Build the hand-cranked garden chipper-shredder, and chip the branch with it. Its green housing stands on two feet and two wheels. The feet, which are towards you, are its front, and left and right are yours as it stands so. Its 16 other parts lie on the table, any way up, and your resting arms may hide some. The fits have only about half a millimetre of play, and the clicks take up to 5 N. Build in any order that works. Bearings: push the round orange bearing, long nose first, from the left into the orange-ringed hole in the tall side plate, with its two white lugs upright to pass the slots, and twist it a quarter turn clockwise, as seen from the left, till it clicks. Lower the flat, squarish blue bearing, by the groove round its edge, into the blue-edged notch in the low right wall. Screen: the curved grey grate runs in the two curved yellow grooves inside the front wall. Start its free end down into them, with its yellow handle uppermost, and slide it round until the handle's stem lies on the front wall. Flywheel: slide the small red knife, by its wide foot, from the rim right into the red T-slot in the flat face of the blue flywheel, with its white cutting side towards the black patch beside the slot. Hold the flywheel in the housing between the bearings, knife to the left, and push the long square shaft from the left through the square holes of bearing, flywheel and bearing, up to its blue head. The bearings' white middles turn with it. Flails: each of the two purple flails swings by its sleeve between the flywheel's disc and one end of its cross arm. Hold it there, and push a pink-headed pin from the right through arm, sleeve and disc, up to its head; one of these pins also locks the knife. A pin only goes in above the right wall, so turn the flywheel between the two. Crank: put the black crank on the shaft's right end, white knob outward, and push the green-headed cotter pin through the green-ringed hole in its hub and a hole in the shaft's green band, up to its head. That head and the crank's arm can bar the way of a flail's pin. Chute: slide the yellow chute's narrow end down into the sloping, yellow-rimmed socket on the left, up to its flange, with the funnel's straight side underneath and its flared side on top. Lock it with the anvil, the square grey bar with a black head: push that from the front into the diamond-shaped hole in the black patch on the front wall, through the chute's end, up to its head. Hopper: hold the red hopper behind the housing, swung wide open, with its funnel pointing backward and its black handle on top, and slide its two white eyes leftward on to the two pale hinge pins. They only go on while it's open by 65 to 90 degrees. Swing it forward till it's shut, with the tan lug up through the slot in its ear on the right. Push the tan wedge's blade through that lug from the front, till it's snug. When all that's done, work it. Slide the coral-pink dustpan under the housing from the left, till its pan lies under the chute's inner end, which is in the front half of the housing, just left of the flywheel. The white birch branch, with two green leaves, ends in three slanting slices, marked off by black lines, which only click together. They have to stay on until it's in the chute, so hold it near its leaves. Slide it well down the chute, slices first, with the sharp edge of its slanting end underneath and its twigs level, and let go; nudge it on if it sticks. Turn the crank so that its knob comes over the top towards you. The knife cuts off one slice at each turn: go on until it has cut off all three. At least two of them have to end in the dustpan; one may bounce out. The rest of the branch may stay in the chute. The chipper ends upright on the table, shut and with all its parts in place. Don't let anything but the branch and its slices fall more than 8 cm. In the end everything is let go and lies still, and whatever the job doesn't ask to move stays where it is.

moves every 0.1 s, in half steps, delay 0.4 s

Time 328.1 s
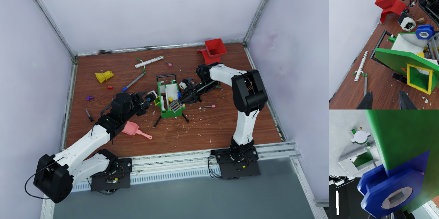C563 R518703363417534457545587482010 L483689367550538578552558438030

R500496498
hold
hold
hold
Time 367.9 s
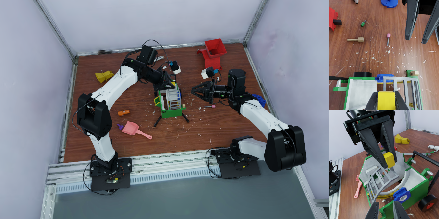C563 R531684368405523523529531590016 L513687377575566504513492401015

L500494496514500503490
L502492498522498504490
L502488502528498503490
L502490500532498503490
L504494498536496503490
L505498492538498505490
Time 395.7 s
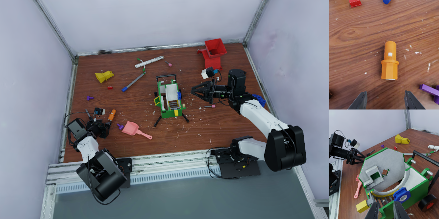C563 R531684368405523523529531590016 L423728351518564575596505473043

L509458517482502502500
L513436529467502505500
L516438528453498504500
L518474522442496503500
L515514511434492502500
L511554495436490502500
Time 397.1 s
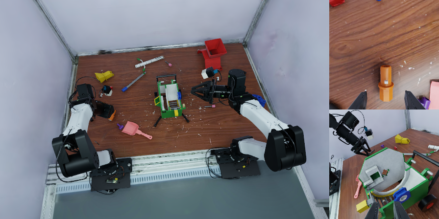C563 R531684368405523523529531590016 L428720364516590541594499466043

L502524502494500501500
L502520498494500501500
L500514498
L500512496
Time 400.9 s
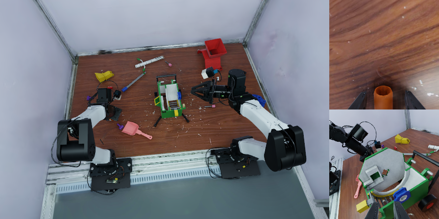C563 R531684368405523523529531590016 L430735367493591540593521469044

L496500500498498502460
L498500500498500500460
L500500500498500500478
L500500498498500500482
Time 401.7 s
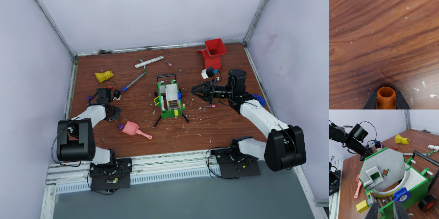C563 R531684368405523523529531590016 L430735368492591540593522470019

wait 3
L500478498
L500456498
L500452502501500494490
L501454508503500486490
L501466508498500474490
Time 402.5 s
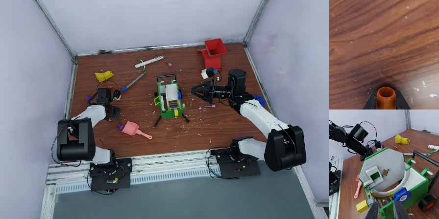C563 R531684368405523523529531590016 L430735367492592539593521470019

L506474505491504461490
L509480507490506453490
L514488505487508447490
L522496502487510447490
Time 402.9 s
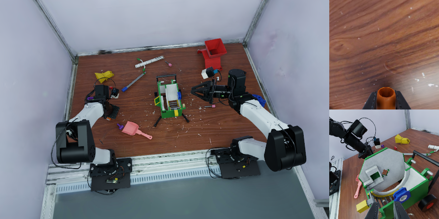C563 R531684368405523523529531590016 L428730367493593536594518471019

L526496502489510447490
L528498501494510455490
L528498503497510462490
L526504504501508472490
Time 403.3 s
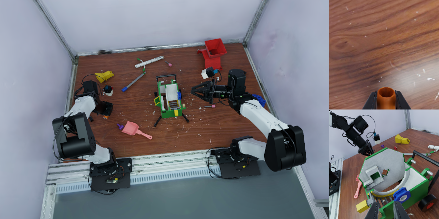C563 R531684368405523523529531590016 L425729367511595529596497474019

L523506508504508482490
L519506510507506489490
L515502509509504491490
L513506509509504493490
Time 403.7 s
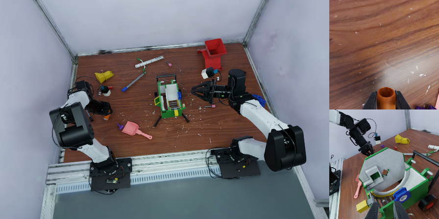C563 R531684368405523523529531590016 L426731366531593521593475474019

L513512507507504493490
L514518505507504493490
L514518505507502493490
L514512505507502495490
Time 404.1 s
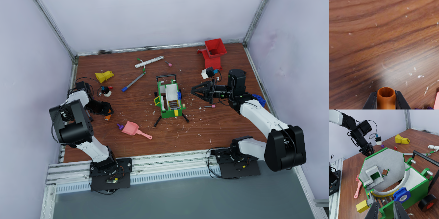C563 R531684368405523523529531590016 L427732367533592521592473473019

L511504507507502495490
L511500509507502495490
L511500507505502494490
L512500505505502494490
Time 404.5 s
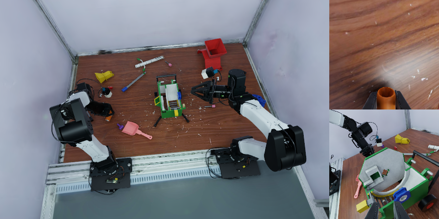C563 R531684368405523523529531590016 L427735366533592520592473472019

L512498505505502494490
L512498505505502494490
L510500503505502494490
L506500501
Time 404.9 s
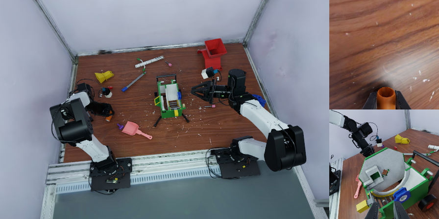C563 R531684368405523523529531590016 L427735367533592521592473472019

hold
hold
hold
hold
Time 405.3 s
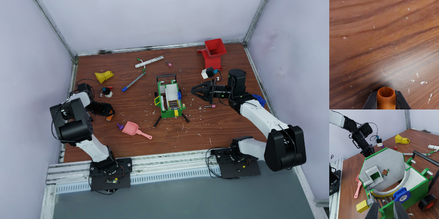C563 R531684368405523523529531590016 L428735368536591523591471471019

L500500500500500502514
L500500500500500502513
L500500500500500502511
hold
L496500500
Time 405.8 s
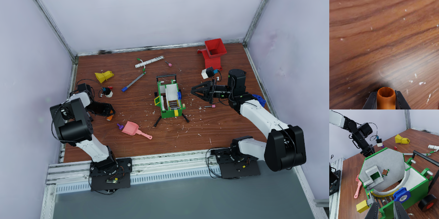C563 R531684368405523523529531590016 L429735368536590523591471471020

hold
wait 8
L491480493
L483458488
L481444486504500500500
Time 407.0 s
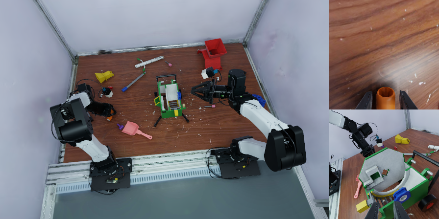C563 R531684368405523523529531590016 L429735368536590523591471471031

L481436490510500499500
L484440480522500502500
L487446469530500505500
L491458447540500506507
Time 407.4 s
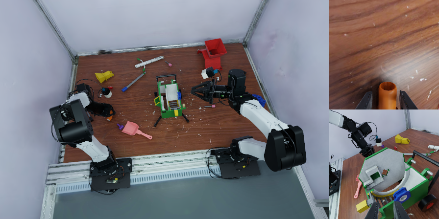C563 R531684368405523523529531590016 L427733366534591523592472472031

L495470439546500506507
L499482442550502507507
L504486452552504507500
L506484476542508504500
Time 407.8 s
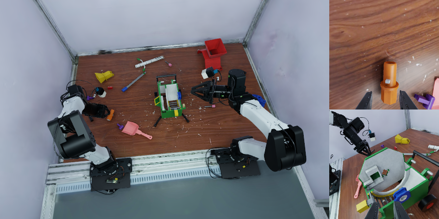C563 R531684368405523523529531590016 L422724360528590535594481473034

L509490489544508504500
L510494497546510506500
L512498497540508504500
L513492515538510505505
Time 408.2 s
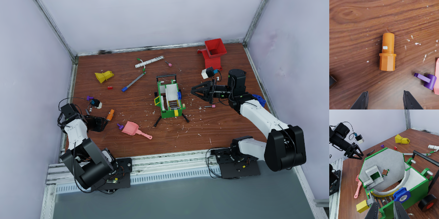C563 R531684368405523523529531590016 L421724348520582553597492476040

L511490531536510503505
L511494533534508503500
L507490531530508503500
L505484533524506500500
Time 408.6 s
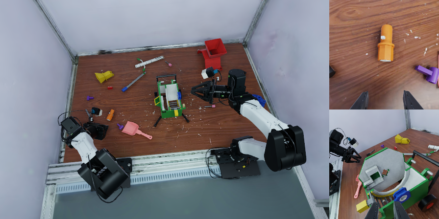C563 R531684368405523523529531590016 L422727345517575564597499475042

L507484535520506500500
L509488533516506497500
L509490529512504497500
L504488522510504497500
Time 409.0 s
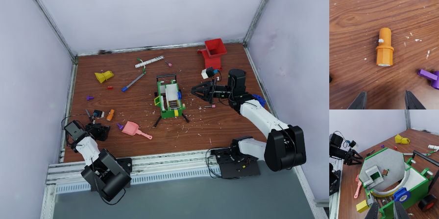C563 R531684368405523523529531590016 L422729347515569571597505475044

L503488516508502497500
L501490512508502497500
L503490510506502497500
L503490508506502497500
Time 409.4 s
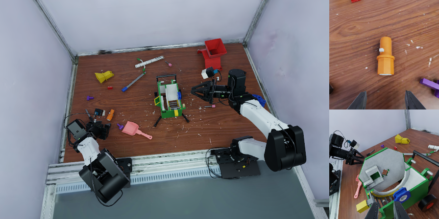C563 R531684368405523523529531590016 L423728350516566573596507473044

L505492509506504497500
L505492507504504496500
L506494505
L504494502
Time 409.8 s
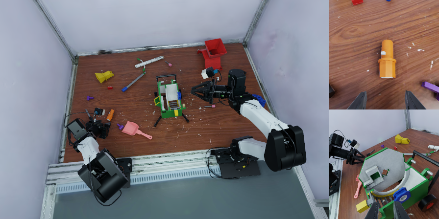C563 R531684368405523523529531590016 L422728351515565574596507474044

L502494502
hold
hold
hold
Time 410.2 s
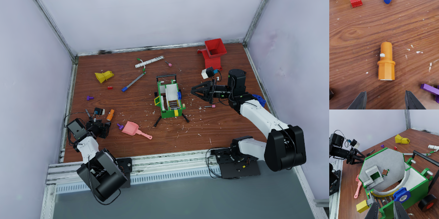C563 R531684368405523523529531590016 L423728351517564575596506473044

L499506508502500502500
L501512514
L502520522503500506500
L502528522503496506500
L496524518501494508500
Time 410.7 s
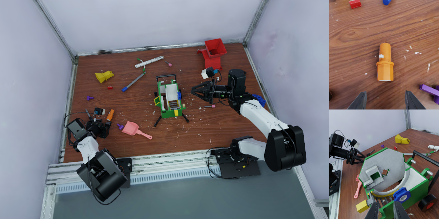C563 R531684368405523523529531590016 L423728351518563575596506472044

L488518519503492508500
L482510520503492508500
L486516517501492506500
L489514511501492506500
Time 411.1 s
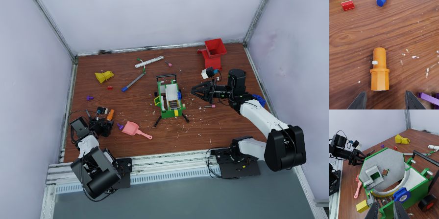C563 R531684368405523523529531590016 L426731354521563575595504469044

L491514511501492506500
L491516511499492506500
L491516509499494506500
L488512505499494506500
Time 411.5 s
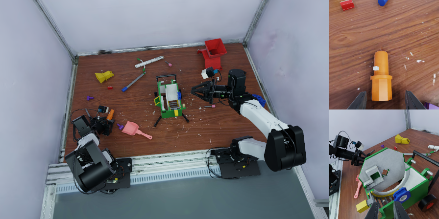C563 R531684368405523523529531590016 L426732357521562575595505470044

L488508501499494508500
L490508499499494506500
L490510497497494506500
L490510495497494506500
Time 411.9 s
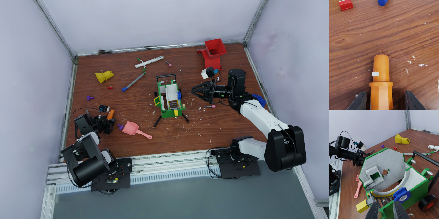C563 R531684368405523523529531590016 L426734359520562576595505470044

L495510493498494504500
L496508496
hold
hold
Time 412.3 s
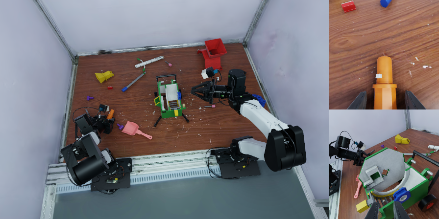C563 R531684368405523523529531590016 L425734359518562576596507471044

hold
hold
L502500498500502500460
L502500498498502500460
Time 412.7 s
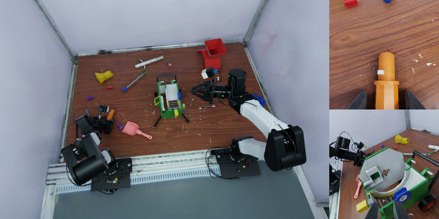C563 R531684368405523523529531590016 L425735359516563576596508473044

L502500498498502500476
L502500500500502500477
L502500500500502500477
hold
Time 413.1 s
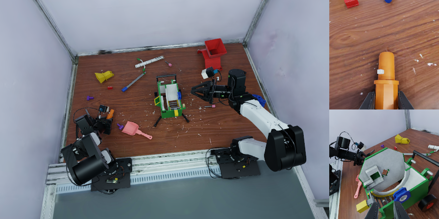C563 R531684368405523523529531590016 L425735359516563576596508473024

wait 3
R494504501497506494500 L502482498
R489508505493514487500 L502466498
R485512511488526479500 L502440500504510502490
R481510514486534475500 L502424504507520507490
R482508520483542470500 L516424505507532511490
R488514525481548468500 L530432501507542511490
